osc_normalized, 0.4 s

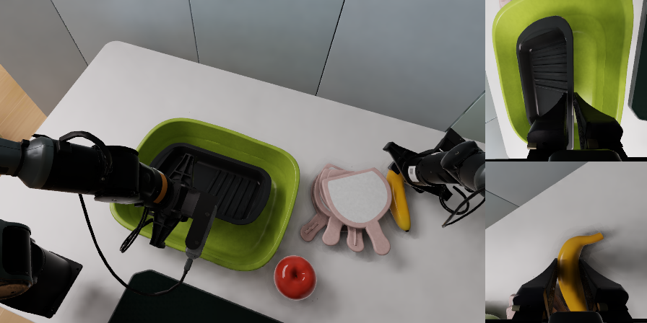R 470 -275 23, 41 18 -89, -28 -91 -31, 35. L 201 110 104, 28 -18 -94, -96 0 -28, 9. Camera 24 -58 700, 44 17 -88, 35 -94 0

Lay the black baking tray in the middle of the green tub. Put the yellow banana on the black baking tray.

[0.000, 0.000, 0.000, 0.000, 0.000, 0.000, 0.48, -0.010, -0.005, -0.107, 0.014, 0.001, -0.006, 1.00]
